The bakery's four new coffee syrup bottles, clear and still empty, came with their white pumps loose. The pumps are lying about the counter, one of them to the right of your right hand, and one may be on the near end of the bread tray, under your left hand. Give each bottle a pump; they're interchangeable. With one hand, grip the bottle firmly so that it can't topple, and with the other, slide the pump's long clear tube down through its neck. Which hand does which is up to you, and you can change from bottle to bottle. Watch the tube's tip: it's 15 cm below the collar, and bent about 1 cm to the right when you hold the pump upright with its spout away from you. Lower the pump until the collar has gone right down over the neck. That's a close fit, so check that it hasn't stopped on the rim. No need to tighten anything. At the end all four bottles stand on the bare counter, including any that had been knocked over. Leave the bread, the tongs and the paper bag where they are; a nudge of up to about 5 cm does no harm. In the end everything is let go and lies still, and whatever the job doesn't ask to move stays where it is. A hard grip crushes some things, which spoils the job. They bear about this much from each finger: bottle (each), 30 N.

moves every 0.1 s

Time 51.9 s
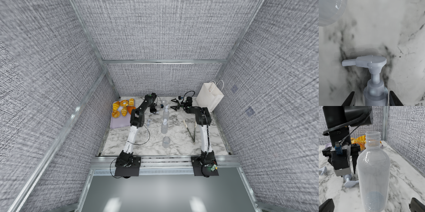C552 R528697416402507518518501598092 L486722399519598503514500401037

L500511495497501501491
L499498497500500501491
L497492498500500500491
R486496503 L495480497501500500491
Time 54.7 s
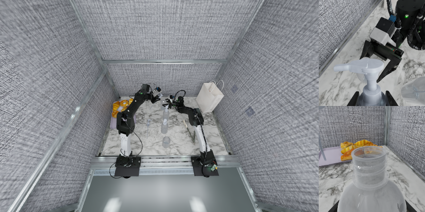C552 R507697420402504517517501598065 L499668406571555544549506413029

R500501500501500500495 L510424514518494477500
R501501500501500500506 L508431511517495480500
L508425511518495478500
L509420510519495476500
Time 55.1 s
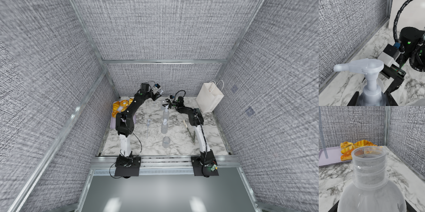C552 R507697420402504517517500598065 L501660410575541551555503417029

L507428507517496480500
L506435503516497485500
L507430502517497482500
L509422503519496478500
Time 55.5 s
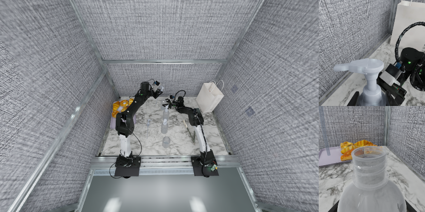C552 R507697420402504517517500598065 L504652413578528556559500419029

L506428502518496481500
L506424503520495479500
L505423505521494476500
L506427508522493473500
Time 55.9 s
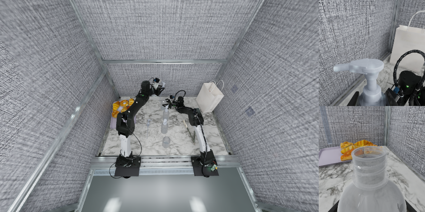C552 R507697420402504517517500598065 L508641415579510560561498421029

L507435510522492471500
L503459508518493477500
L498481506513495484500
L494492503510496490500
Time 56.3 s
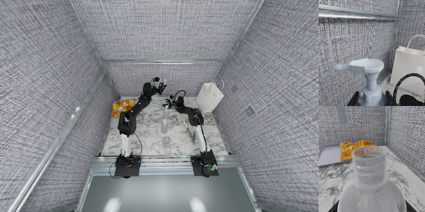C552 R507697420402504517517500598065 L512637417578492563562495422029

L492488502510496492500
L492483500510496493500
L492483500510496494500
L492485500509496494500
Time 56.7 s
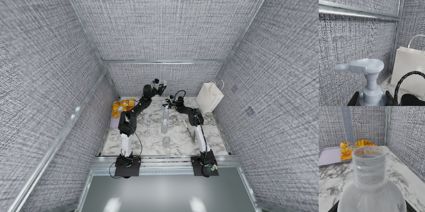C552 R507697420402504517517500598065 L511640418577490563563495422029

L493487500509497495500
L493488501508497495500
L493488501508497495500
L493487501508497495500
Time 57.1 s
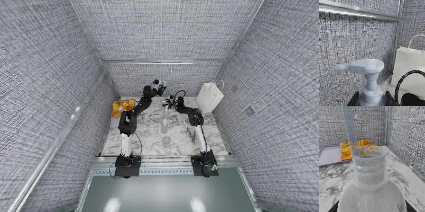C552 R507698420402504517517500598065 L511641417577488563563495422029

L493486501507497496500
L493486501506497496500
L493486501506497496500
L493486501506497496500
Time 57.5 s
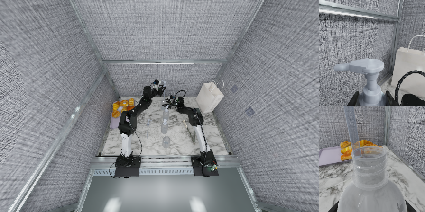C552 R507698420402504517517500598065 L511641417577488563563495422029

L493486501506497496500
L494486501506497497500
L495487501505497497500
L497489500504498498500
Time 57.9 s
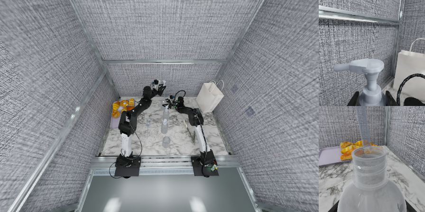C552 R507698420402504517517500598065 L511639418575484564564497424029

L498492500503499499500
L499495499
L499497499
L500498499
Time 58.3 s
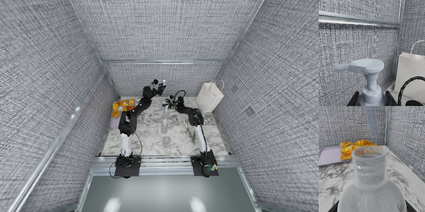C552 R507698420402504517517500598065 L510638418575482564565498424029

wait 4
L493500494503500498490
L485501489506500495490
L486504490506500495490
L488494492507500496490
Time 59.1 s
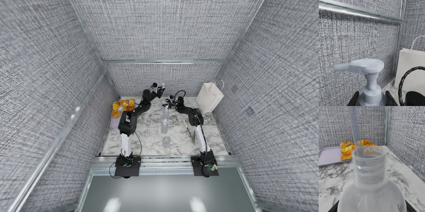C552 R507698420402504517517500598065 L508645417574482565565496424029

L495495495508501496490
L502511498507501497490
L503516499504501498490
L504532502503501498490
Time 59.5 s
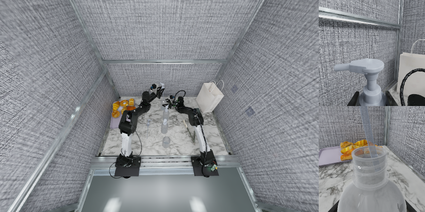C552 R507698420402504517517500598065 L507646416573475564566500424029

L504542502503501497490
L504547502505501496490
L504547501505501496490
L504539499506500496490
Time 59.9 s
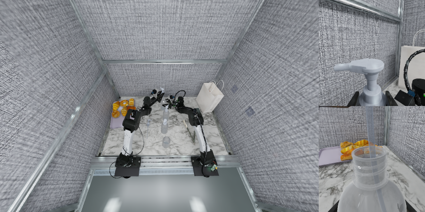C552 R507698420402504517517500598065 L508662418573473563565500424029

L503527497507500496490
L503519496507500496490
L503516497506501496490
L503515498504501497490
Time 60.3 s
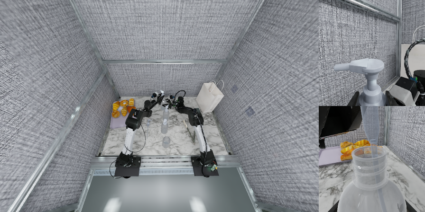C552 R507698420402504517517500598065 L508669417572467561566503425029

L504514499502501497490
L504513500
L504516501
L504515502
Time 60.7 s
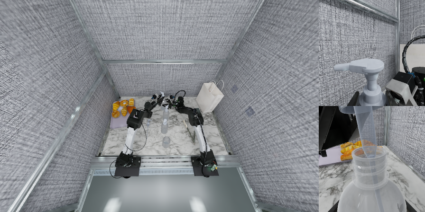C552 R507698420402504517517500598065 L508672416572465560565503424029

L503514503
L503513503500500499490
L502510503
L502506502
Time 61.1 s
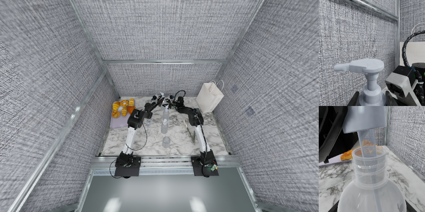C552 R507698419402504517517500598065 L509675416572465560565503424029

L502503502
L502502502
L502503503
L502502503
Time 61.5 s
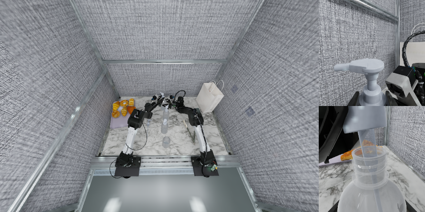C552 R507698420402504517517500598065 L509675417572465560565503424029

L502503502
L501502501
L501502501
L501502501
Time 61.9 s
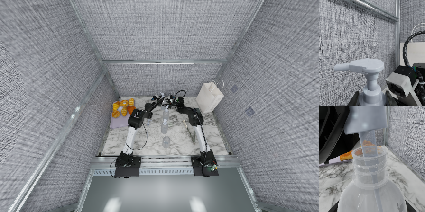C552 R507698420402504518518500598065 L509675417572464560565503424029

L501502501
L501502500
hold
hold
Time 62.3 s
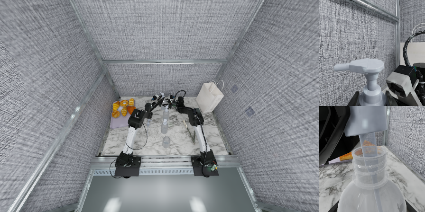C552 R507698420402504518518500598065 L509675417571464560565503424029

hold
L504500497499500502490
L508500495499501503490
L507506495499501503490
L506512495
L504515496
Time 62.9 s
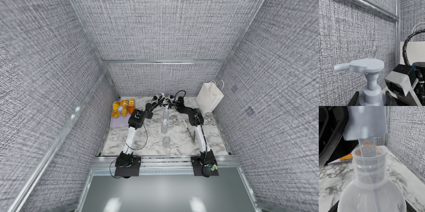C552 R507698420402504518518500598065 L510676417572465560565503424029

L503519497
L503516498
L502509498
L503509500
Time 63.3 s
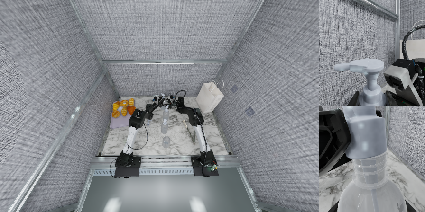C552 R507698420402504518518500598065 L510678417572465560565503424029

L504509501
L504509502
L504510502
L505509502
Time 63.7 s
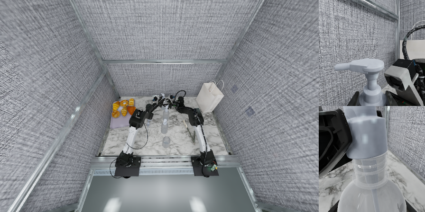C552 R507698420402504518518500598065 L511678417571464560565503424029

L505509502
R498500499 L505509503498501502490
L505509503498501503490
L505505503
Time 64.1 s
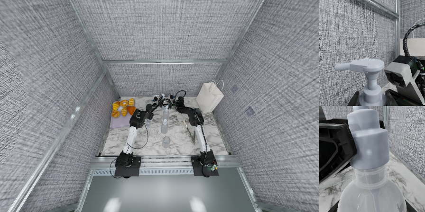C552 R507698420402504519519500598065 L511680418572465560565503424029

R498500499 L505503503
R498500499 L506504503
R498500498 L506505503
R498500497 L504509503498501503490
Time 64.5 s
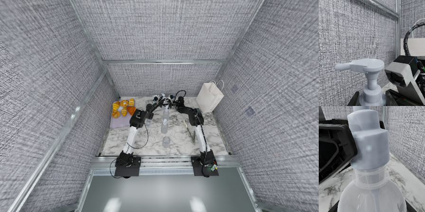C552 R508698421402504520520501598065 L511680418572465560565503424029

R497500497 L503512502497500504490
R497500497 L502513502496500504490
R497500497 L501515501494500505490
R497500497 L500515501492500506490
R497499497 L498513499491500507490
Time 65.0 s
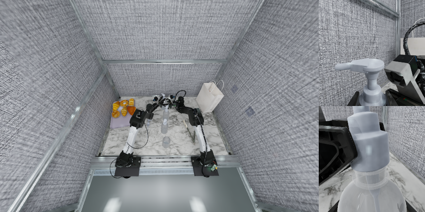C552 R508698421402504519519501598065 L511681418572465560565503424029

R498500497 L496510497490500508490
R499499498 L496508498491500507490
R500499500 L497506500493500506490
R501499502 L498503500495500505490
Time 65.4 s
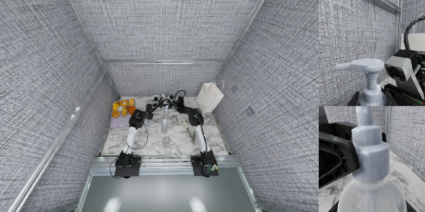C552 R507698420402504517517500598065 L511682417572470562566501424029

R501499502 L498503500495500505490
R501499502 L497503501495500505490
R500499502 L497503501496500504490
R501499502 L499503500497501503490
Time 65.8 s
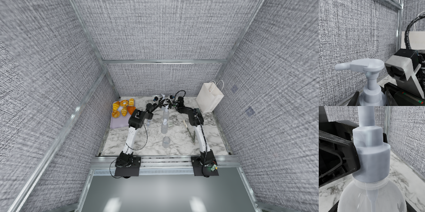C552 R507698419402504517517500599065 L511682417573473563566501425029

R501499502 L500503500498501502490
R501499502 L500503499
R501499502 L500503499
R501499502 L500502499
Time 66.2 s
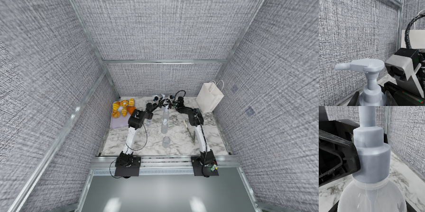C552 R507698419402504517517500599065 L511682417573475563566501425029

R501499502 L500502500
R501499502 L500502500
R501499502 L499502500
R501499502 L500502500
R501499502 L500502500
R501499502 L500501500499500500528
R501499502 L500500500499500500528
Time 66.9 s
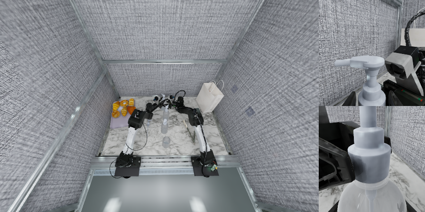C552 R506698419401504516517500599065 L511684417574478563565500424046

R502500502 L499495500500500500518
R505500504 L499484500504500498500
R507500506 L494477496505500498500
R506499505 L490473492505500498500
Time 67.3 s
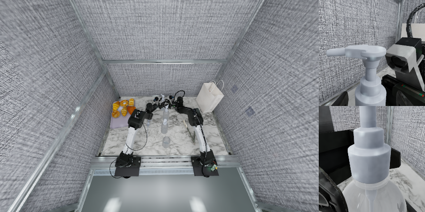C552 R505698418401504516516500599065 L510687417574481564565498424055

R504500504 L480467484505499497500
R504500503 L473458478507499497500
R504500503 L476456481509499496500
R503498502500501500529 L477459483504498498500
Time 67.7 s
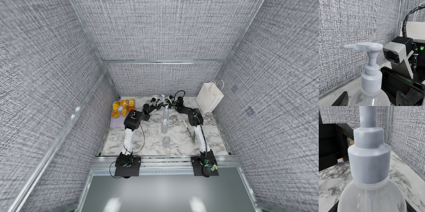C552 R506698419401504516516500599070 L503684411574485565566496425055

R501495501500500500529 L478467482497496502500
R506492499500500500516 L480479481490495505500
R512489498 L482484486487494506500
R525486495500500499500 L485494491485493508500
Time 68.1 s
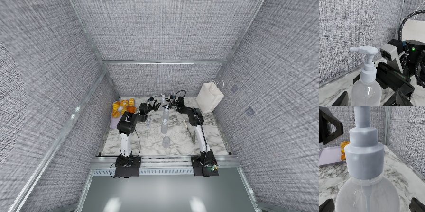C552 R508698420402504518518501598092 L498680404573498568568489427055

R536482491499500498500 L486506494482492509500
R530480490 L488507498487492507500
R531479489501498498500 L488507498487492507500
R531484486501497498500 L488506497487492508500
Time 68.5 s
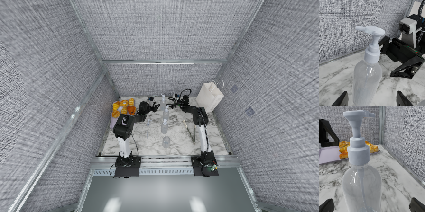C552 R520693420402506520521501598092 L495685401569518571573481434055

R528492484499496498500 L490501497490493507500
R524492473499495498500 L490498496490493507500
R521491463499494497500 L491499495489493508500
R514490461499494497500 L492497497491494507500
